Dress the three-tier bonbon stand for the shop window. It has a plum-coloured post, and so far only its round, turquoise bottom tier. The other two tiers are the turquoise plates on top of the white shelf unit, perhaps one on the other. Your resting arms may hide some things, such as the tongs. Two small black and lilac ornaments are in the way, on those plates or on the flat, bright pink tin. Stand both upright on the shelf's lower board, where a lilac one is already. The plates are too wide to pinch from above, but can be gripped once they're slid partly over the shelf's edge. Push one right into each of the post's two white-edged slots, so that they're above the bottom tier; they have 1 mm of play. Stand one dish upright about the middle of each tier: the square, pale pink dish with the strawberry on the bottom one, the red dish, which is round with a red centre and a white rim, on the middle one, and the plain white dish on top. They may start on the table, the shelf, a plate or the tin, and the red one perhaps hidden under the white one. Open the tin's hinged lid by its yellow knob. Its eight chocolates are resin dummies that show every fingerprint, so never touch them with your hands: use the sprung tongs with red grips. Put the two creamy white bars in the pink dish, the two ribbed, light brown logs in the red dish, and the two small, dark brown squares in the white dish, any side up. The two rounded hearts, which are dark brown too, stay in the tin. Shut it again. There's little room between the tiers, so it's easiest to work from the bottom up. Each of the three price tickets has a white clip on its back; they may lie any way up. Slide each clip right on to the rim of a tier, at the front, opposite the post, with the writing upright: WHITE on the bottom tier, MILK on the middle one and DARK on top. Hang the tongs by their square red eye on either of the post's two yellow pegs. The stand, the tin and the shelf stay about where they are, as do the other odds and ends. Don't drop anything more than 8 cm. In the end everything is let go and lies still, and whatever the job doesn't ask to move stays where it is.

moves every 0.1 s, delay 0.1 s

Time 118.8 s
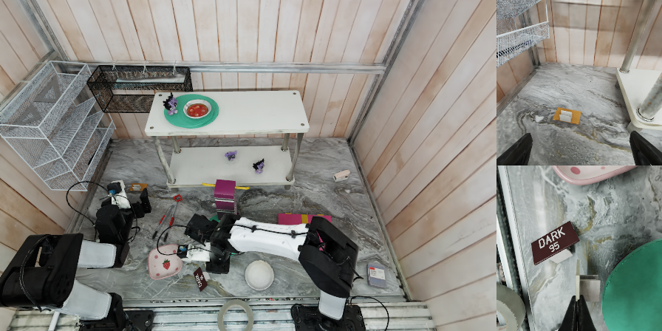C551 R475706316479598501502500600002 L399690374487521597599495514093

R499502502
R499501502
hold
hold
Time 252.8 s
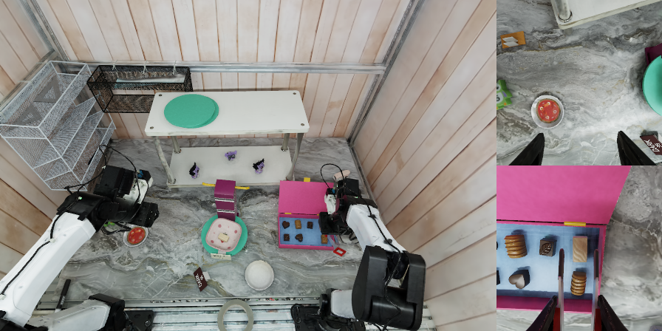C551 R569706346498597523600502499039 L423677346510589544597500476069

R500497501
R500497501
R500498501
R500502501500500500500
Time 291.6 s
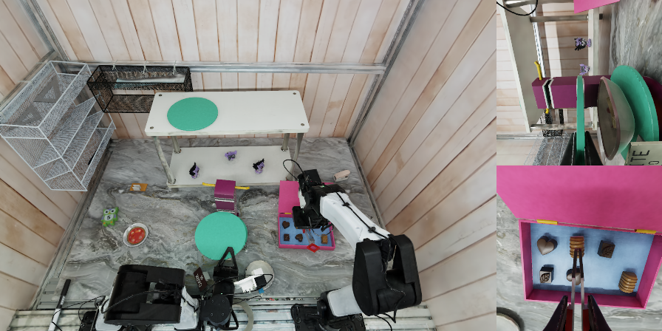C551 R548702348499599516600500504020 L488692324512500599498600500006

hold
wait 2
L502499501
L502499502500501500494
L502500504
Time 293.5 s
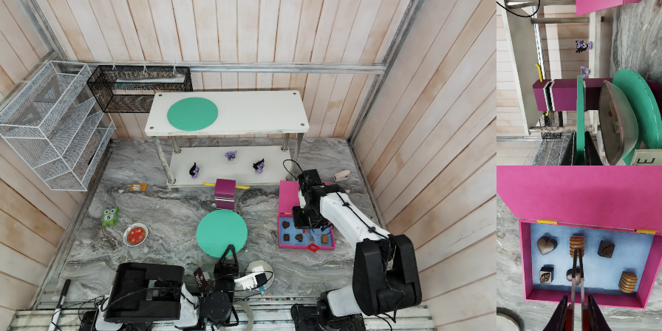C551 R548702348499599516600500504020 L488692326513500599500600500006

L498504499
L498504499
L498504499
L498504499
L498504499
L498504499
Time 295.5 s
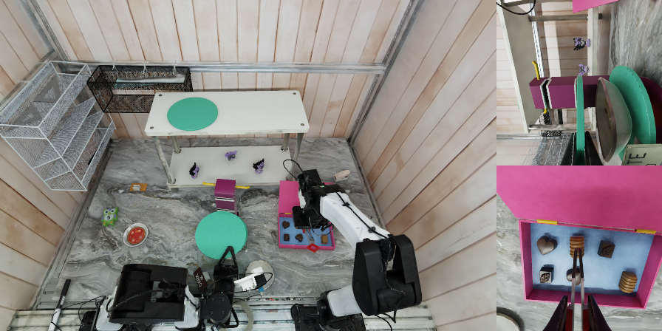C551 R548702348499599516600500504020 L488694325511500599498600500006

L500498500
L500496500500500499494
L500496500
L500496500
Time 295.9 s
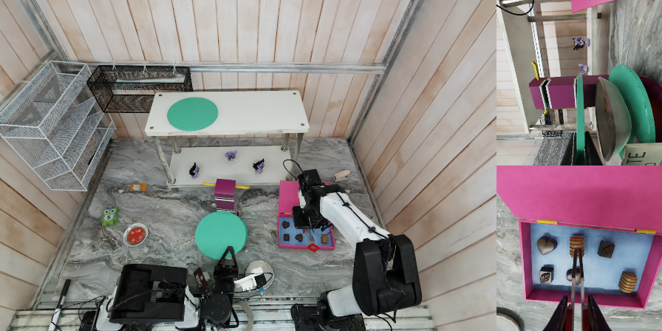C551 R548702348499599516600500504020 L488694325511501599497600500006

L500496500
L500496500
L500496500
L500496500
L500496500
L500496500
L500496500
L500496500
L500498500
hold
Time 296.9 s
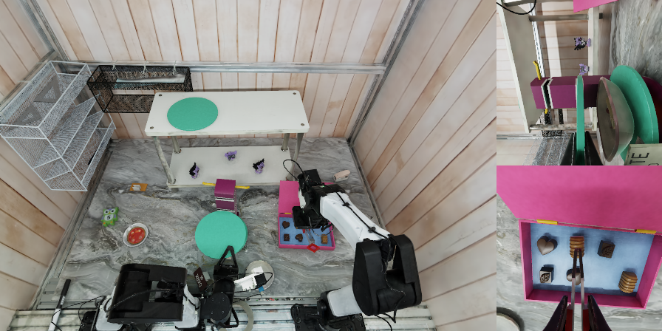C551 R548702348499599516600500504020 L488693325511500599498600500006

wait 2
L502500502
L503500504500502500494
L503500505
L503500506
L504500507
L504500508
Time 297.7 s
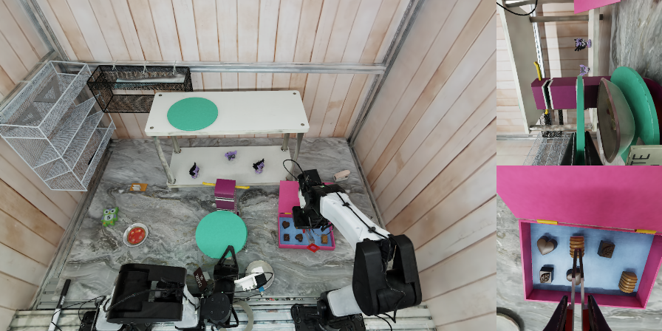C551 R548702348499599516600500504020 L488693326512500599498600500006

L504500509500503500494
L505500510500504500494
L505500511500504500494
L505500511500504500494
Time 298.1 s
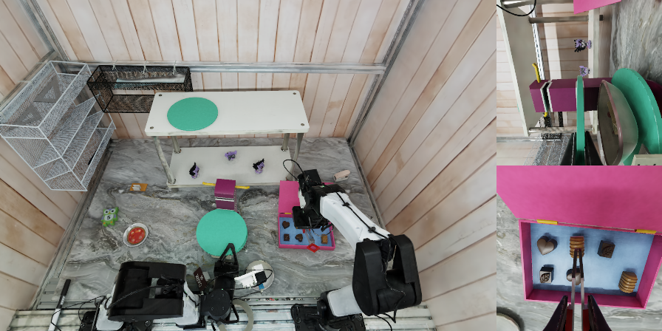C551 R548702348499599516600500504020 L488693328513500599498600500006

L505500511500503500494
L505500512500504500494
L503500512500502500494
L501501511
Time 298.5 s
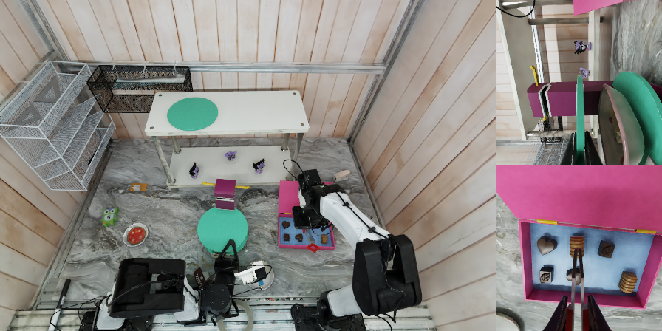C551 R548702348499599516600500504020 L489693331515501599498600500006

L501501509
L501501506
L502501504
L502501503
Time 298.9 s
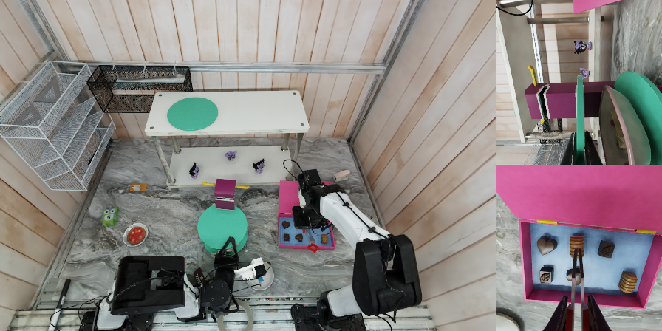C551 R548702348499599516600500504020 L488693332514501599498600500006

L502501503
L502501503
L502501503
L501501502
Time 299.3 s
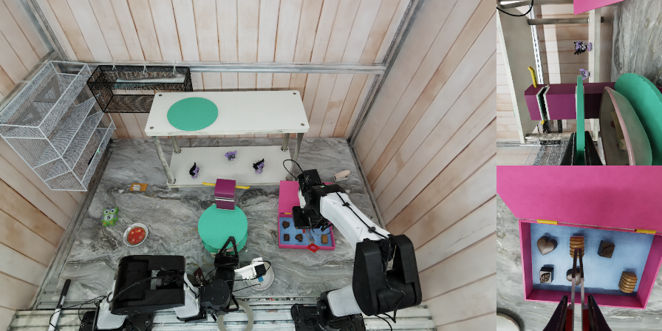C551 R548702348499599516600500504020 L489693333515501599498600500006

hold
hold
hold
L500501500500500501534
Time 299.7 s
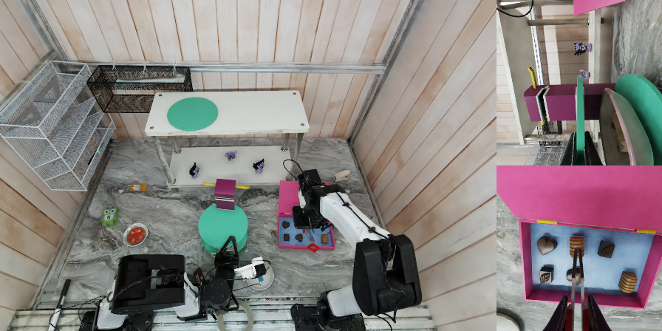C551 R548702348499599516600500504020 L489693333516501599498600500006

L500501500500500501534
L500501500500500501525
hold
hold
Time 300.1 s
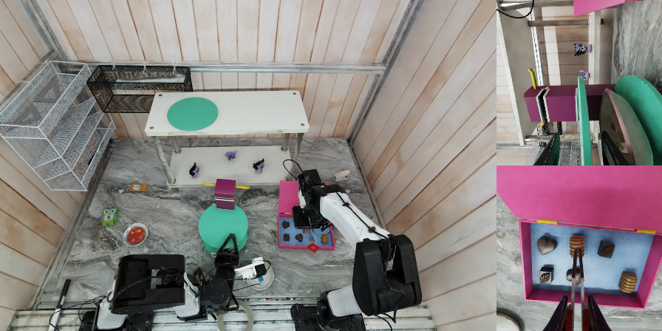C551 R548702348499599516600500504020 L489693333516501599498600500039

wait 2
L504501492500502501500
L510501484500505501500
L514501476500507501500
L518501470500509501500
L517501470500509500500
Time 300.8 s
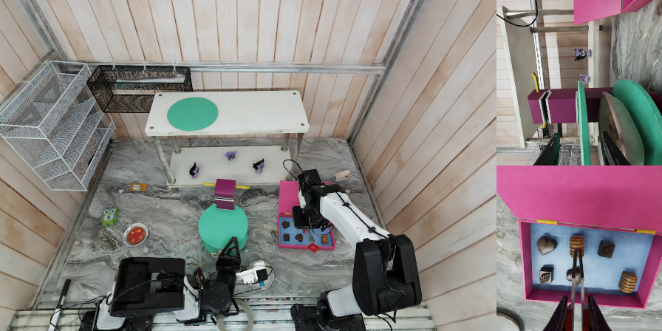C551 R548702348499599516600500504020 L492693328522501597498600500039

L515500472500509500500
L509500482500506500500
L505500490
L496498493498500499511
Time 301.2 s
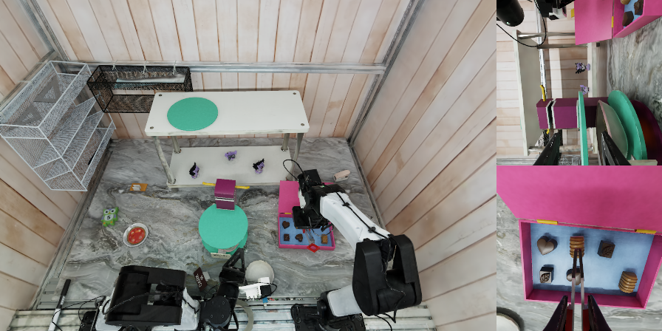C551 R548702348499599516600500504020 L496693321529501596498600500039

L491495491496498497511
L483487488494497493506
L478482486493497491500
L473481488493496490500
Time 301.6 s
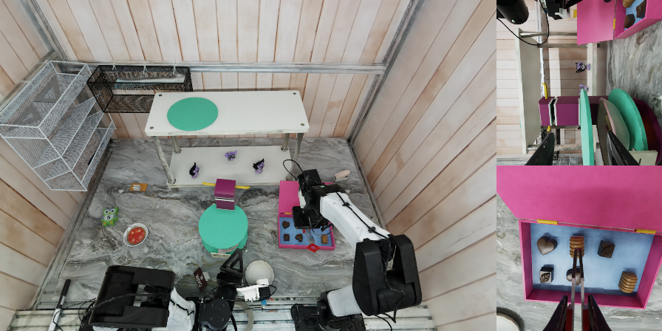C551 R548702348499599516600500504020 L493688319530503595504600495050

L471482490493496490500
L469486495493496491500
L468488498493496491500
L466492502493495492500
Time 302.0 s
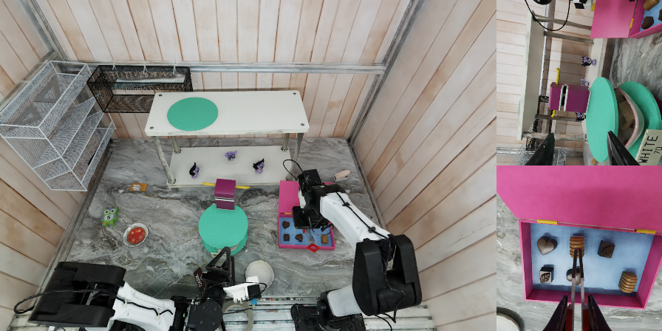C551 R548702348499599516600500504020 L486679317529506596519597488050

L465495505493495492500
L462500509492495493500
L460503512490495493500
L459508517487494493500
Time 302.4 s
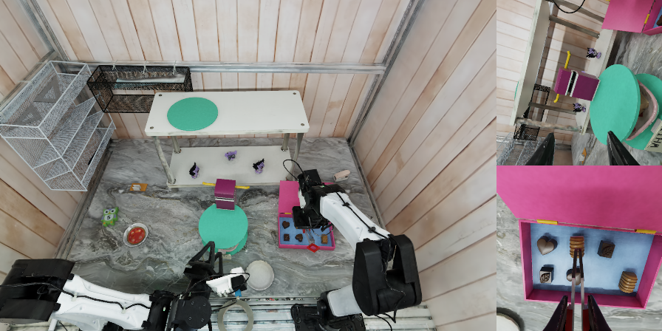C551 R548702348499599516600500504020 L475673319526510596533593481050

L458513520485495492500
L459518522483494493500
L460520522482494492500
L472519514485496495500
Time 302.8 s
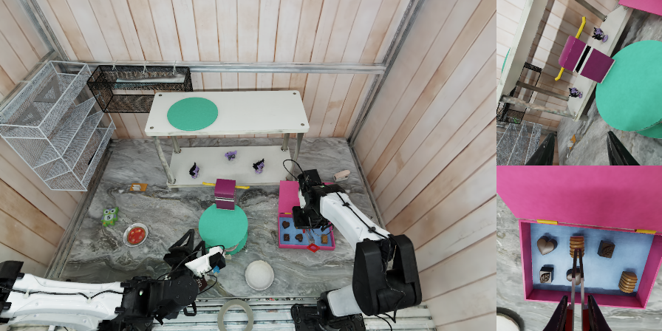C551 R548702348499599516600500504020 L462673328519521596547584472050

L474518514484496494500
L473518517483496493500
L478513514486496494500
L479510514486496492500
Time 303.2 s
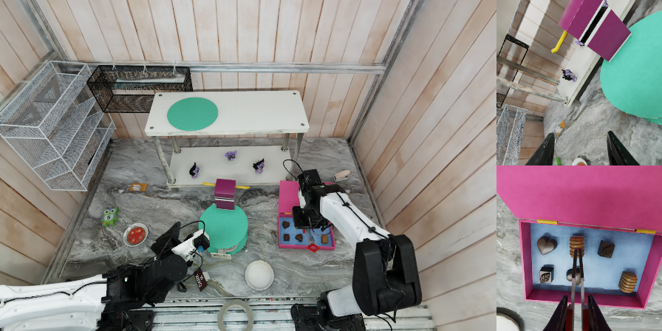C551 R548702348499599516600500504020 L451676335512533593557575466050

L480510515485496491500
L484506514488496492500
L483503515488496491500
L484504517487496490500
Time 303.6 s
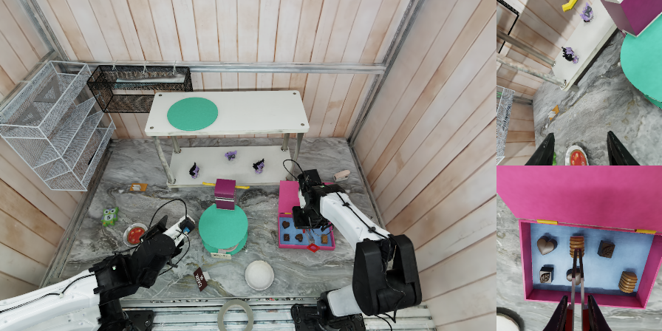C551 R548702348499599516600500504020 L444680339509545589564566461050

L485503515489496492500
L485503515489495491500
L484506516487496491500
L485505515489496492500
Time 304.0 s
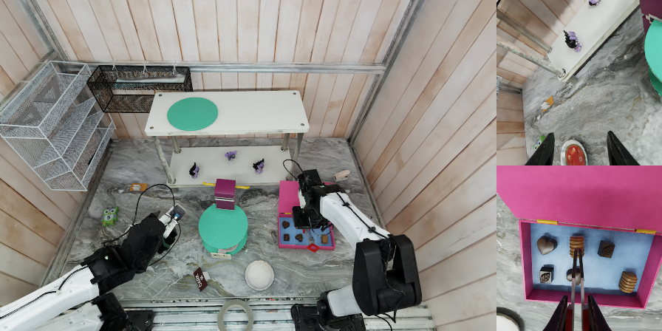C551 R548702348499599516600500504020 L435682346504555584573556461050

L483505517489495492500
L484507517488495492500
L485505517489495493500
L482506518488494493500
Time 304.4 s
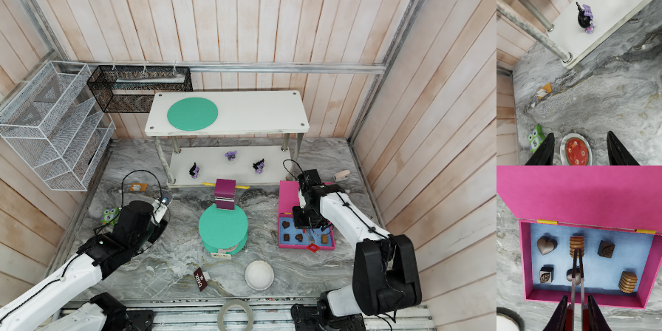C551 R548702348499599516600500504020 L425684352498564577581546464050

L480508518487494492500
L482507517489495493500
L480509517488494493500
L480511518486494493500
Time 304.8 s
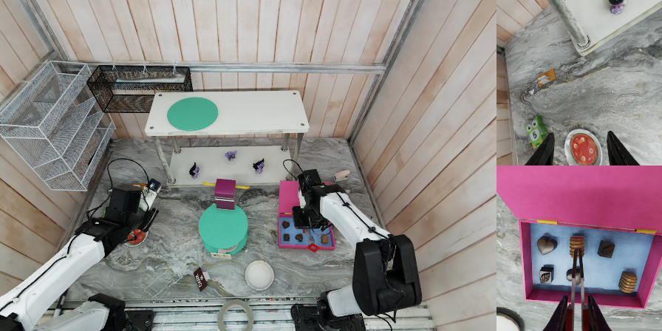C551 R548702348499599516600500504020 L417687357496573568587536467050

L484509517488496494500
L480512518486494494500
L479514517484494494500
L483512515486495495500
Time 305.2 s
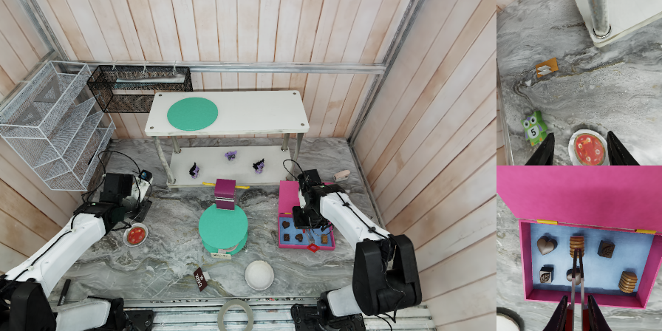C551 R548702348499599516600500504020 L409690364494583556592526472050

L481515516484494495500
L482518516481493494500
L486514514484495495500
L484518514482493495500
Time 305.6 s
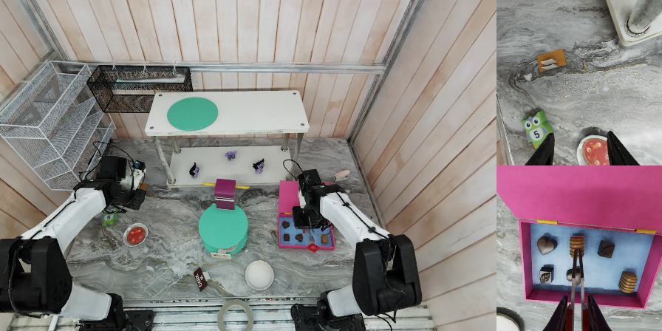C551 R548702348499599516600500504020 L401694372494590543596518477050

L486520513479493495500
L484521523478492494500
L483524523478492494500
L487524517479492495500
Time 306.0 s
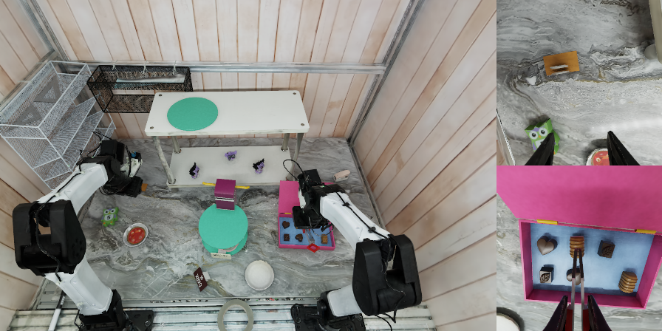C551 R548702348499599516600500504020 L395699382495596527598510482050

L490523515480493495500
L493523513481494495500
L494523510482494495500
L496520501484495496500
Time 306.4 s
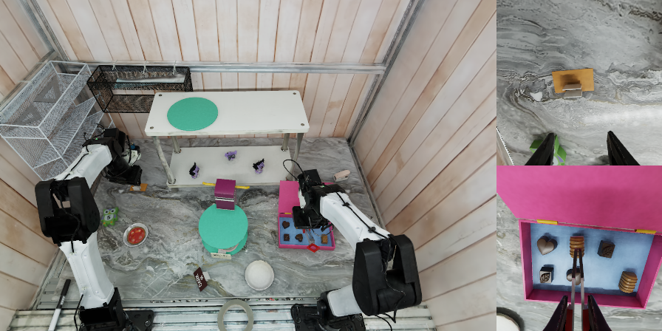C551 R548702348499599516600500504020 L391703392497599515599505488050

L498518497486496496500
L500516496488497497500
L500516499489497497500
L500517498490498497500
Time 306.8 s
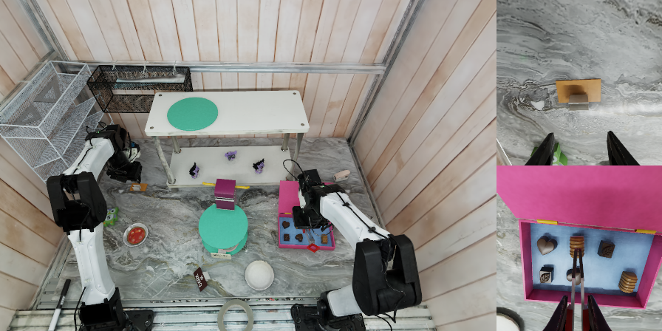C551 R548702348499599516600500504020 L389706395498600509600503491050

L501516494491498498500
L501515493492499498500
L500513495493499498500
L500514499494499498500
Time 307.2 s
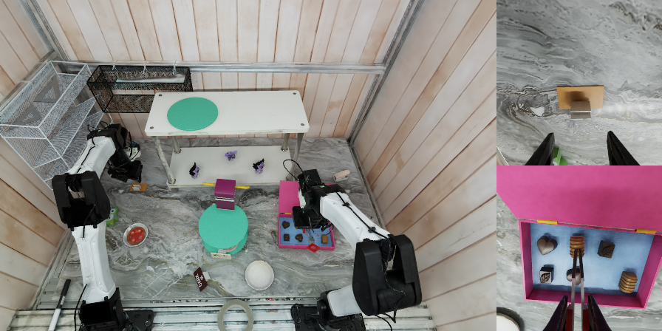C551 R548702348499599516600500504020 L389707397499600506600502492050

L499515500494499498500
L500516498493499498500
L501514495493499499500
L502513492494499499500
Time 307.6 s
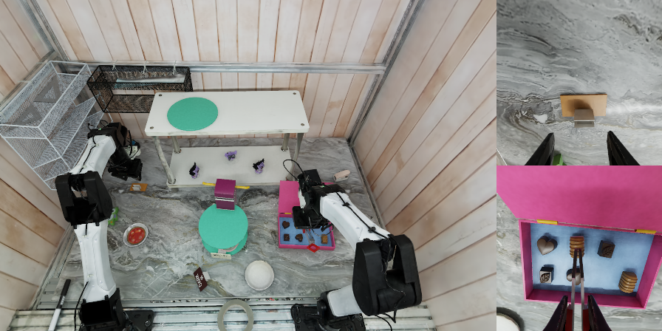C551 R548702348499599516600500504020 L388708400499600506600501493050

L503511491494499499500
L503511491494499499500
L503511491494500499500
L503511491494500499500
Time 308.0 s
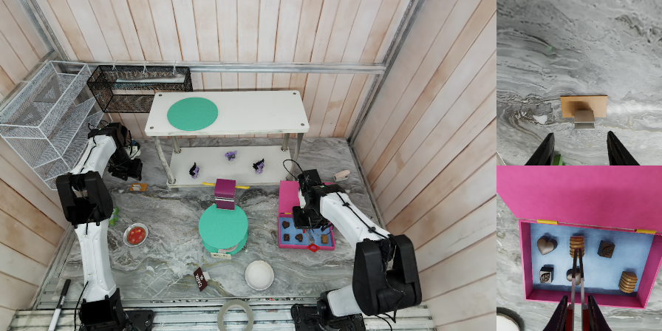C551 R548702348499599516600500504020 L388708399499600506600501493050

L502511492495500499500
L502510494496500499500
L502506496497500499500
L501504497
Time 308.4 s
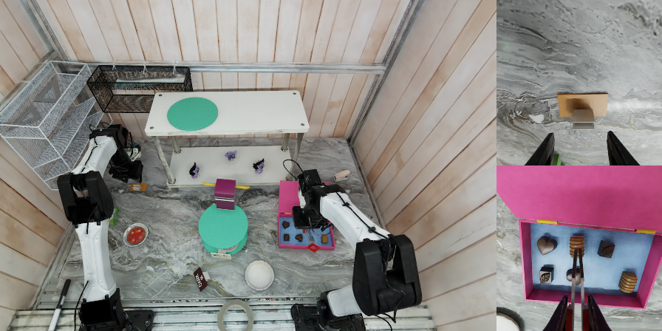C551 R548702348499599516600500504020 L388711398500600502600500494050

L501502498
hold
L501498501
L500498502
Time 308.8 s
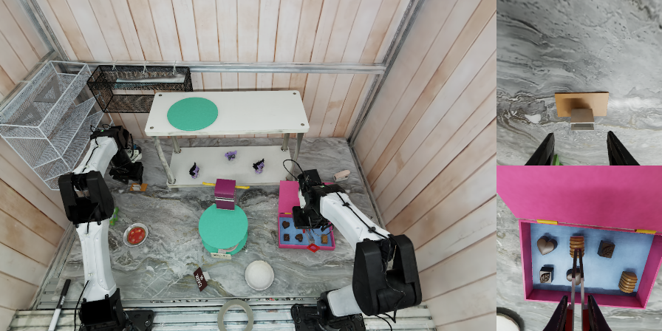C551 R548702348499599516600500504020 L389711397500600500600500494050

L500498502
L500498501
L500498502
L500498502
L500498502
L499499502
L500499501
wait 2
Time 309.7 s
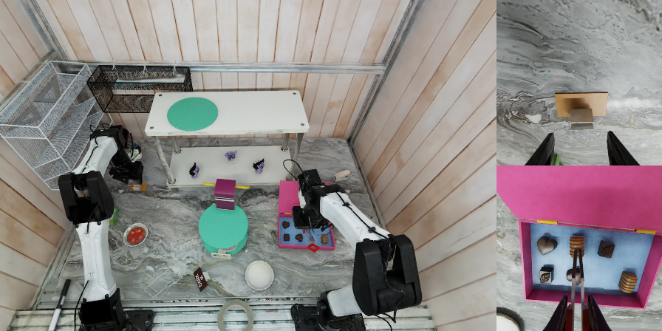C551 R548702348499599516600500504020 L389711397500600501600500494050

hold
L500505498496500501500
L501511495492501501500
L500511495492501501500
L500513492492500501500
L500511493494500501500
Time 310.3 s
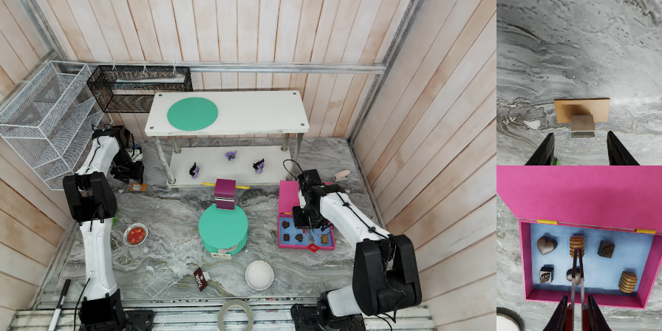C551 R548702348499599516600500504020 L389714397501600496600499494050

L500508497496501501500
L499508499
L500509499
L500510497497501502500
